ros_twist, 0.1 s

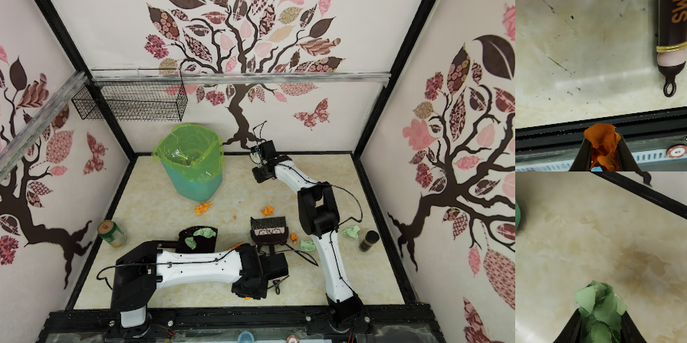R 554 -74 75, 49 28 -82, 50 -87 0, 35. L 77 -36 72, -1 -1 -100, -18 -98 1, 21. Camera -127 -53 901, 65 -1 -76, -2 -100 0

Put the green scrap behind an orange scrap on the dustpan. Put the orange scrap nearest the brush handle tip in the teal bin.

right_twist: {linear: {x: 0.000, y: 0.000, z: 0.000}, angular: {x: 0.00, y: 0.00, z: 0.00}}
right_gripper: {position: 0.028}
left_twist: {linear: {x: 0.182, y: 0.080, z: 0.129}, angular: {x: -0.01, y: -0.30, z: 0.50}}
left_gripper: {position: 0.013}
